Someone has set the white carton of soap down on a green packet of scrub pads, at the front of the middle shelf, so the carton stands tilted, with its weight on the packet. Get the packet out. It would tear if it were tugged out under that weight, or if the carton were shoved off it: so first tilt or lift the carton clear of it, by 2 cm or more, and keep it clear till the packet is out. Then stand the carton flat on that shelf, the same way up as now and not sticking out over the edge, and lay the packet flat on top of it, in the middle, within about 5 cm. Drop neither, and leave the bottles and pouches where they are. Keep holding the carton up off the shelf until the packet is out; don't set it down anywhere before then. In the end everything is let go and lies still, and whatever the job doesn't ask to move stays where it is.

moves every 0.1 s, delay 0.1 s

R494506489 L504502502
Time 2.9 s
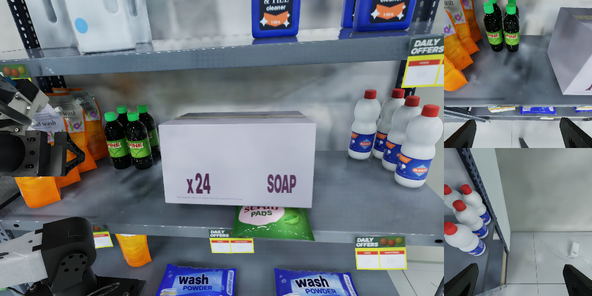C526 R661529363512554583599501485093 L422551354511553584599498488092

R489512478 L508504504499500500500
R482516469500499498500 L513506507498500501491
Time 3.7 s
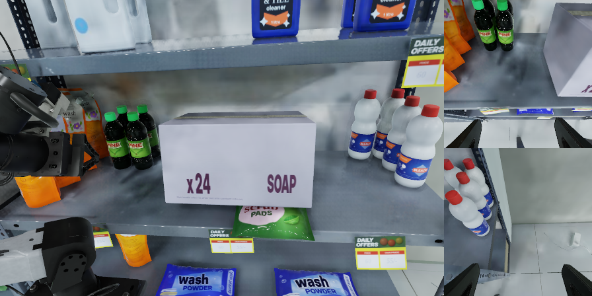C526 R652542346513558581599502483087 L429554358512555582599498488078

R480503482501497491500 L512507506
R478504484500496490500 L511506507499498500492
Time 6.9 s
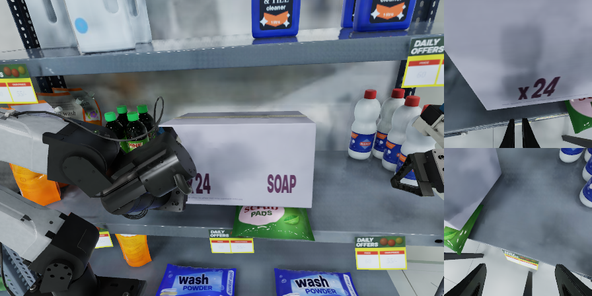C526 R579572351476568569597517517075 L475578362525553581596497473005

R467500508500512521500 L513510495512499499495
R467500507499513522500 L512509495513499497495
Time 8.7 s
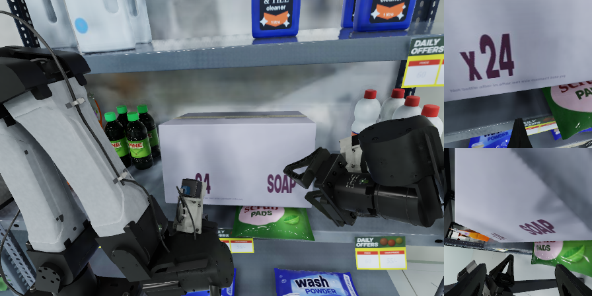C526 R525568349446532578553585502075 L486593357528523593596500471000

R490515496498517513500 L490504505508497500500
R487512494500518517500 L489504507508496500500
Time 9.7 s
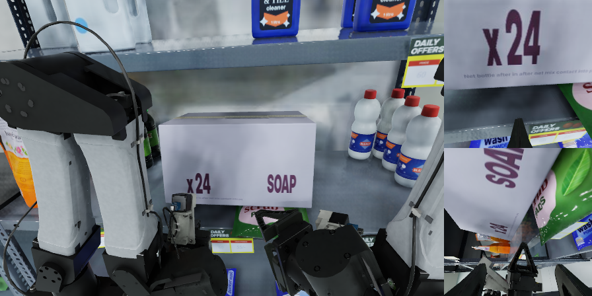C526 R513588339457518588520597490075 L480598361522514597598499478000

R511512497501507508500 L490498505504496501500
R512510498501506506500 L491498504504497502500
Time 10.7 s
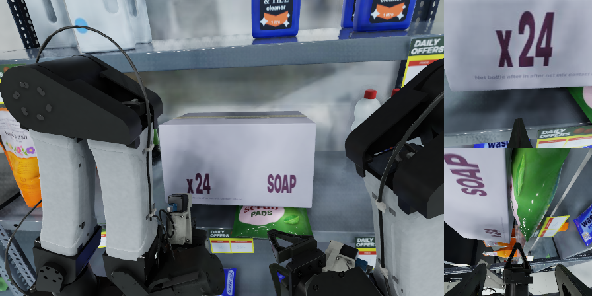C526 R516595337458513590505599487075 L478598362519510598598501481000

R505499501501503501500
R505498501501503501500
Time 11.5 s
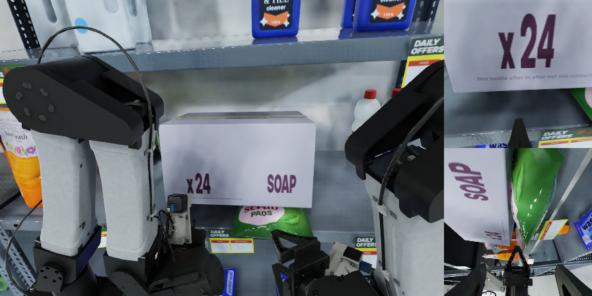C526 R517595337461512591504599488075 L478598362518510598598500482000

hold
L501500505499496500500
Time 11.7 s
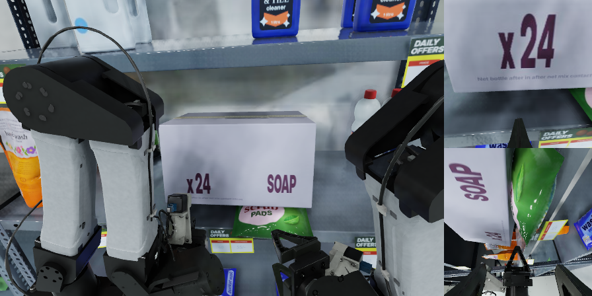C526 R517595337461512591504599488075 L478598362518510598598500482000

L501500511499492500500
R499500504 L506500518499488497500
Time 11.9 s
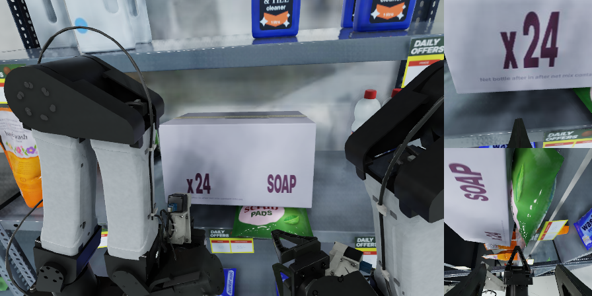C526 R517595337461512591505599488075 L476598364515510598599505484000

R500502508500502500500 L511499522499486493500
R501508515500503498500 L510501522499487495500
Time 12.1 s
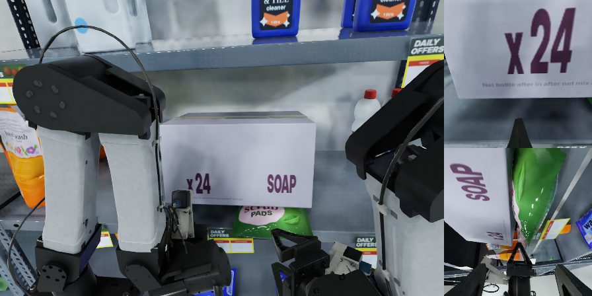C526 R517594337461511591501599488075 L477598368505510599600503495000

R502513520499505496500 L509501520499489497500
R501515522499505494500 L508501515499492498500
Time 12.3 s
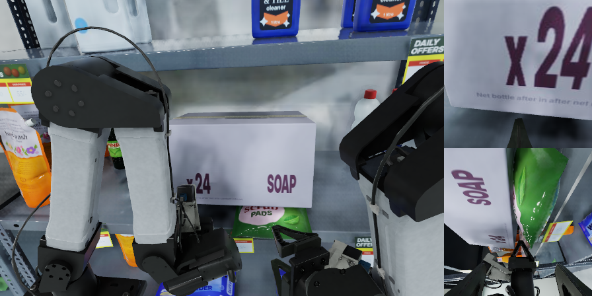C526 R519595340465511593501599488075 L477598372497510599600502502000

R497513521498504496500 L508501512499494498500
R497513519498504496500 L508497507500497498500
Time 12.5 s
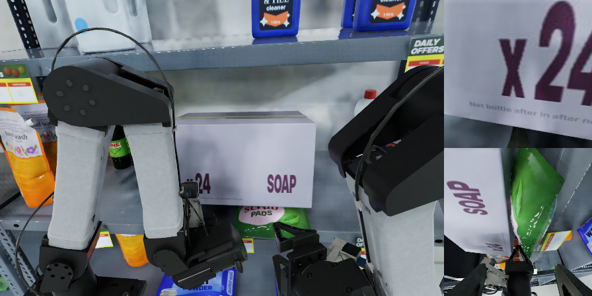C526 R519596344469512594501599487075 L477598374493510599600503507000

R496512517498503497500 L508492504500498497500
R497511515499503497500 L508489502
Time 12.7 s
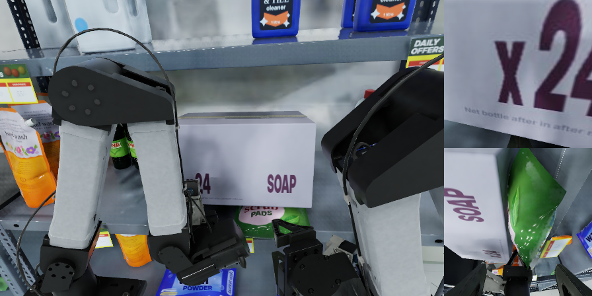C526 R519597346472513595501599487075 L477598375492510599600505508000

R497511515499503497500 L509484503499500494500
R498509515499504497500 L511478505499500491500
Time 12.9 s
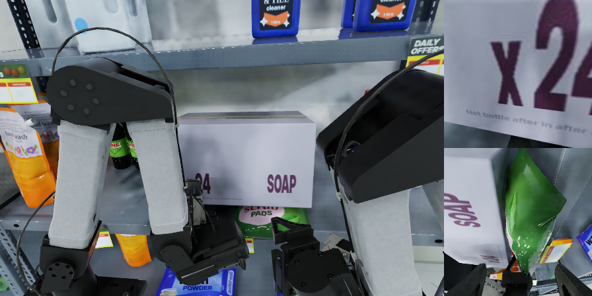C526 R520598348474513596501599486075 L476598375491510599599508508000

R498508516499504498500 L510476506498500494500
R498508515498503498500 L508471508500500495500
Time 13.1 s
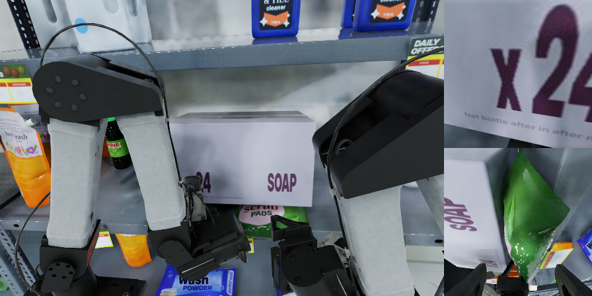C526 R520598350477514596501599486075 L477597375492514599600506507000

R498508513498503498500 L507469508502499495500
R497508511498502498500 L505470507503499497500
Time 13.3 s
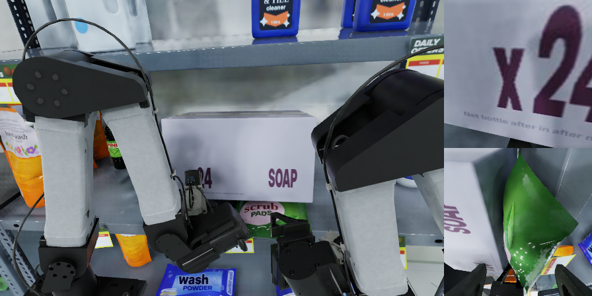C526 R520599353480515597503599486075 L478594377493516598600503506000

R496505508 L505476505503498498500
R496504506 L505478504503498497500
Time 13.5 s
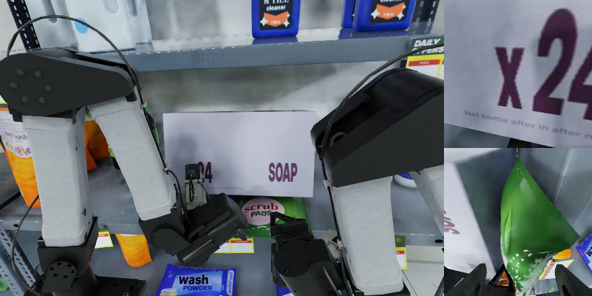C526 R521599354481515597502599485075 L478592377493516598600505506000

R496505506 L505478505503498495500
R496505506499501500500 L507473506504498492500
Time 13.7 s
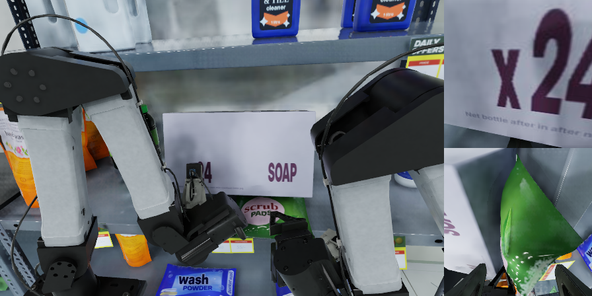C526 R521599354481515597502599485075 L478593377493518598600508506000

R496505507 L507472507504498493500
R496505507 L507473506504498493500
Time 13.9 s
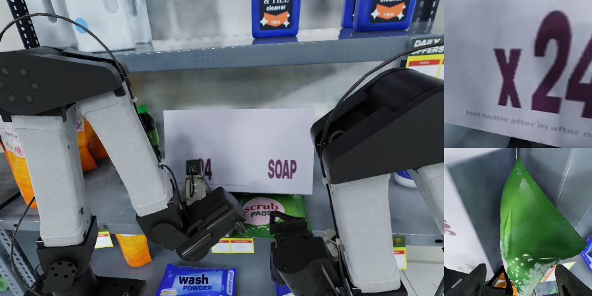C526 R520599354482515597502599485075 L478590378493517598600507506000

R498505506 L506478504503498494500
R497505504 L506481503503499494500
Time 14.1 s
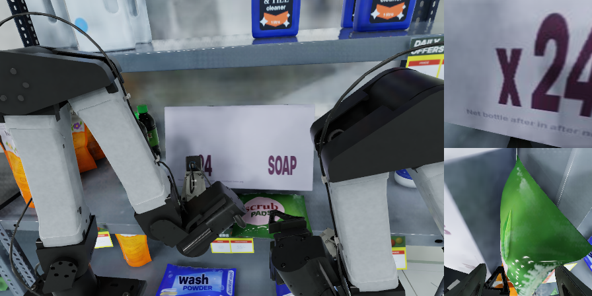C526 R521599355483515597502599485075 L478589379493517598600508506000

R496505504 L507482503504498493500
R496505504 L507481503504498492500
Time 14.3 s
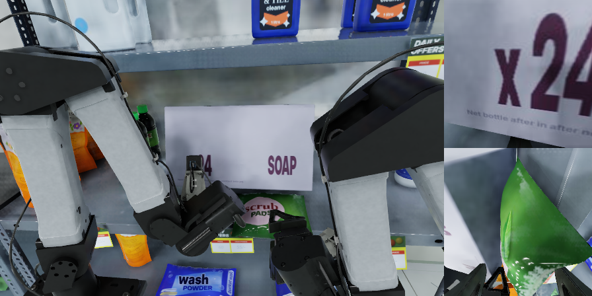C526 R521599355483515597502599485075 L478589379493518598600508506000

R496505504 L506482503504498492500
R497505502 L506482503504498492500
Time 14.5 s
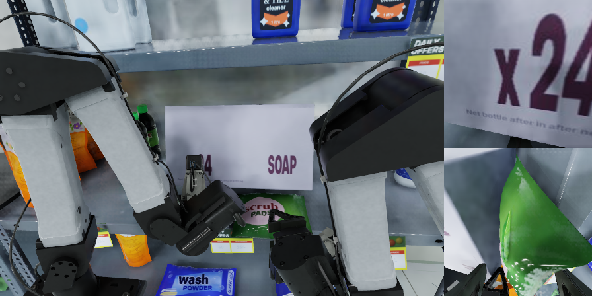C526 R520600356483515597501599485075 L478589379493518598600507506000

R498504501 L506484502504498494500
R499502501 L505487502503498495500
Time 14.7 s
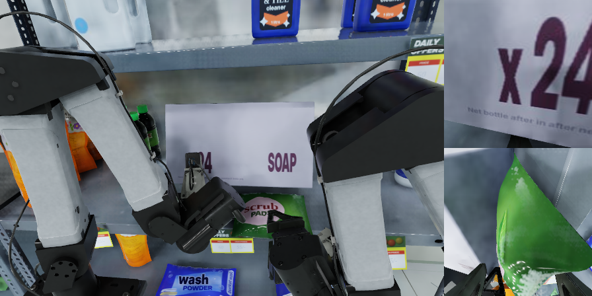C526 R520600356482516597502599484075 L479587379493517598600505506000

L504491502502499496500
L503495501
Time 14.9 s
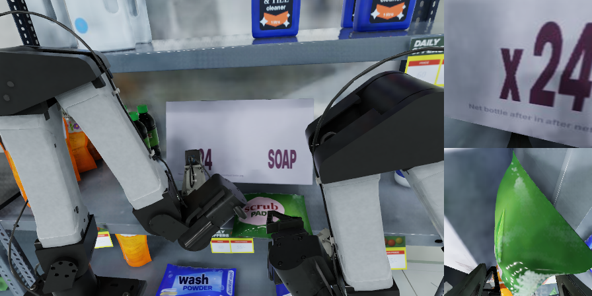C526 R520601356482516597502599484075 L479585379492515598600503507000

hold
hold
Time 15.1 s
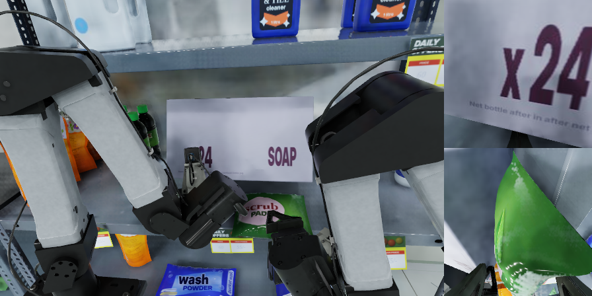C526 R520601356482516597502599484075 L479585379492515599600501508000

hold
R500500500500501500460
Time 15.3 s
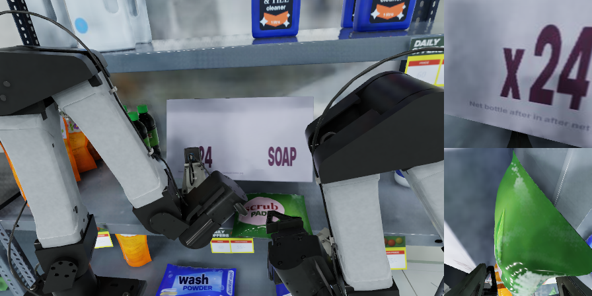C526 R520601356482516597502599484075 L479585379492515599600501508000

R500500500500501500460
R501500500500501500460
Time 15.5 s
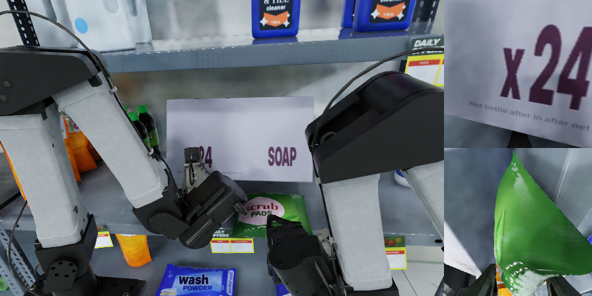C526 R519600356483515597502599485040 L479585379492515599600501508000

R502501499500500500460
R502501499500500500462
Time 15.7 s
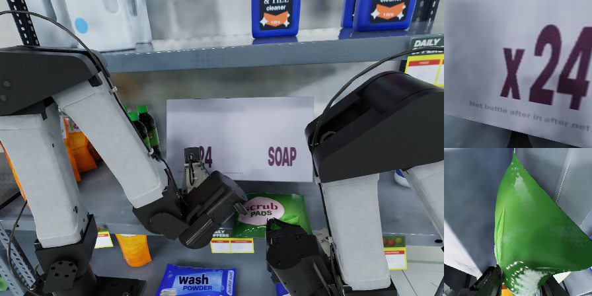C526 R519600356483516597502599484039 L479585379492515599600501508000

R502501499500500499462
R502501499500500499462
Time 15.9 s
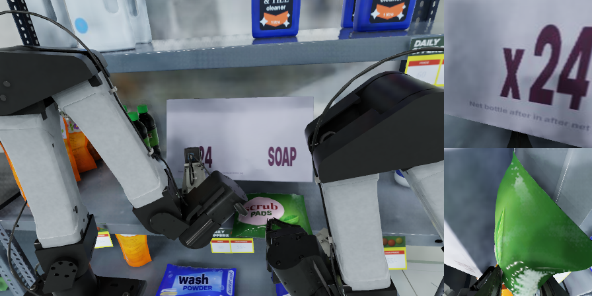C526 R519600356483516597501599484039 L479585379492515599600501508000

R501500492500497500490
R500499485500494500490
R498497476501491500490
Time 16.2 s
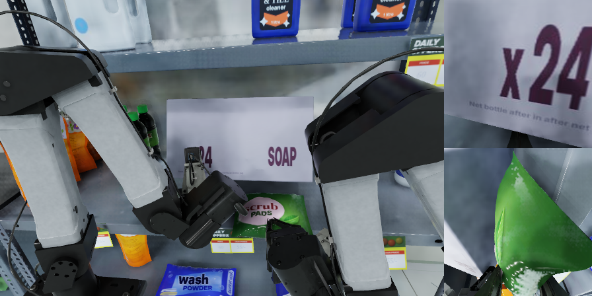C526 R520600355481516597502599484039 L479584379492515599600501508000

R495496468501488499490
R490495464502486495490
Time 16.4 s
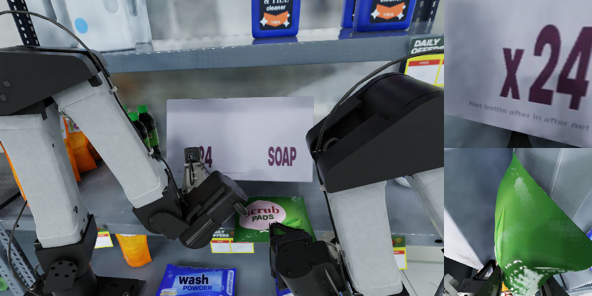C526 R519600350475516595503599485039 L479584379492515599600501508000

R487493463502486492490
R484491460502485488490
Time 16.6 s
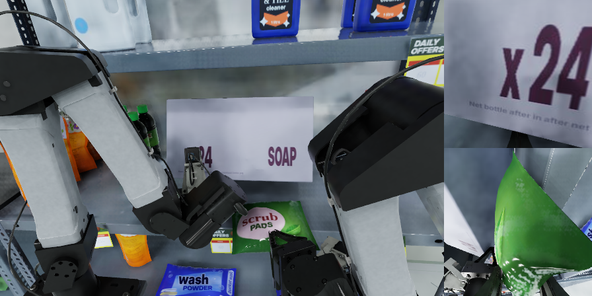C526 R518600344470515594508599487039 L479584379492515599600501508000

R481489457503484487490
R485490469501488493490
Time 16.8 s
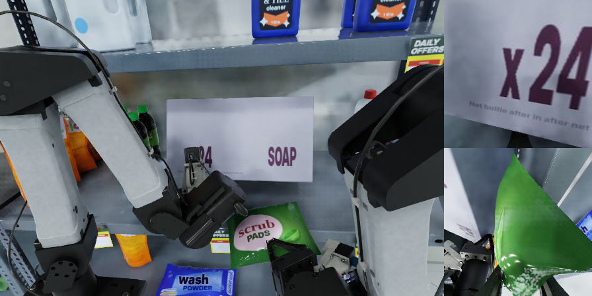C526 R516600339465517592519598489039 L479584379492515599600501508000

R488487471502489495490
R489482469504489494490
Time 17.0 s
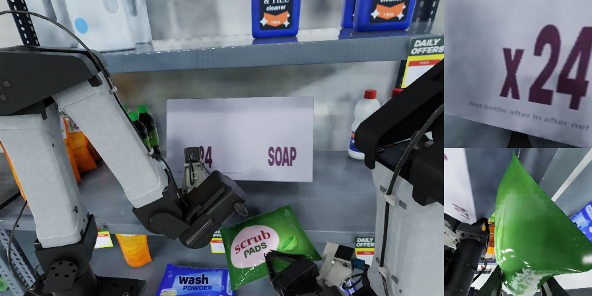C526 R515601334459521589530595492039 L479584379492515599600501508000

R495473470506490493490
R501467476508492492490
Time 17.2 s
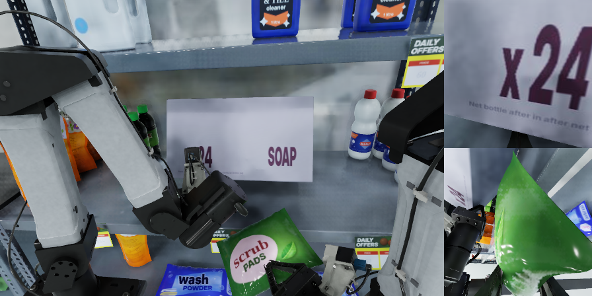C526 R515601329454524585541591496039 L480585379492515599600501508000

R511458489510496493490
R519452498511499494490
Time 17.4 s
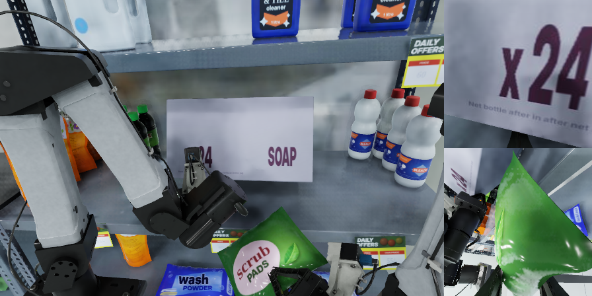C526 R517598325451528583555584504039 L480585379492515599600501508000

R526443510511503500490
R530437518511507506490
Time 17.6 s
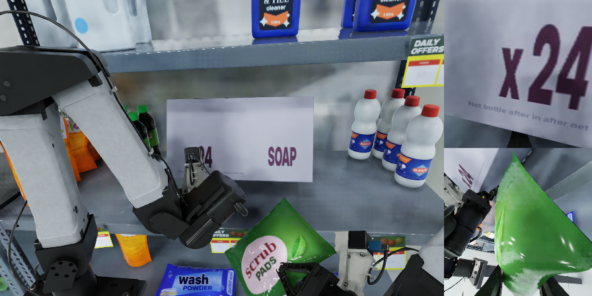C526 R521594325452529583561579508039 L480585379492515599600501508000

R529432522510511514490
R529430525509513519490
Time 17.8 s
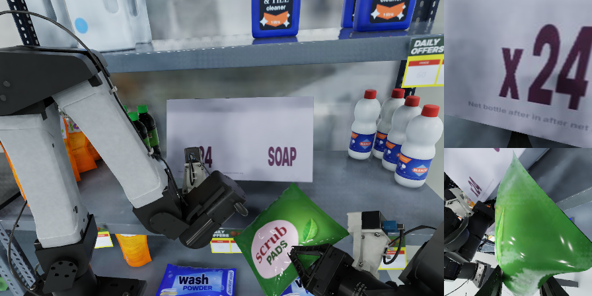C526 R527584328453527584561578509039 L480585379492515599600501508000

R523429523506514526490
R520429521504515528490
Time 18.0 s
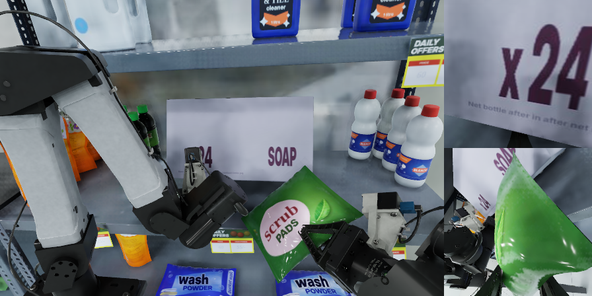C526 R530575331454522586551586506039 L480585379492515599600501508000

R512434516500512525490
R502432510496508527490
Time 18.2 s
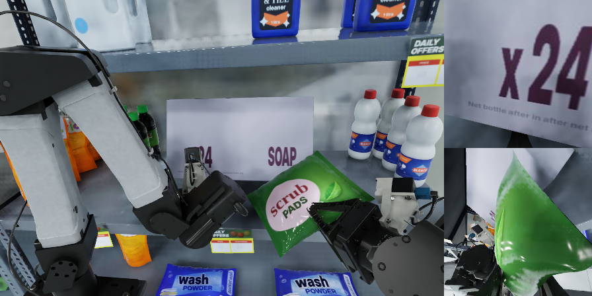C526 R533569333456518588544590503038 L480585379492515599600501508000

R490432504492503527490
R483437500491498524490
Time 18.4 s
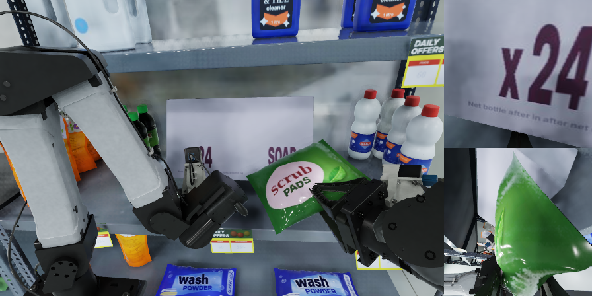C526 R531560334455516588531595498038 L480585379492515599600501508000

R474440496489493523490
R470442494489490521490
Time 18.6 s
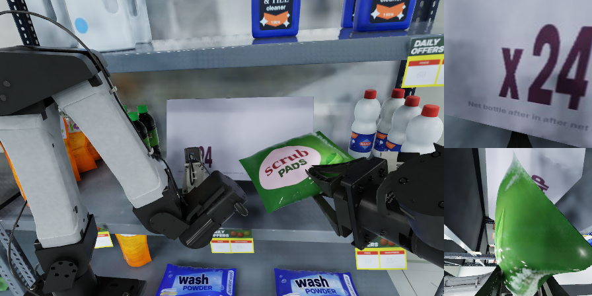C526 R527553333451517586521598493038 L480585379492515599600501508000

R479455495492493515490
R489469497496496510490
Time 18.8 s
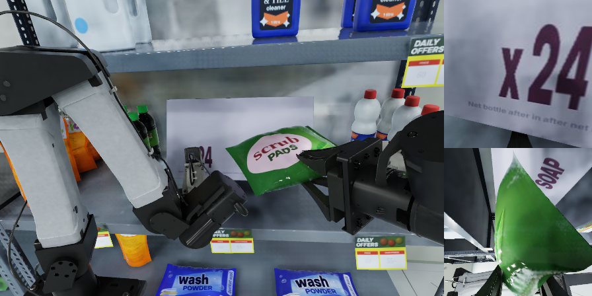C526 R523547332445517582514598488038 L480585379492515599600501508000

R497479500499499507490
R500480502499501507490
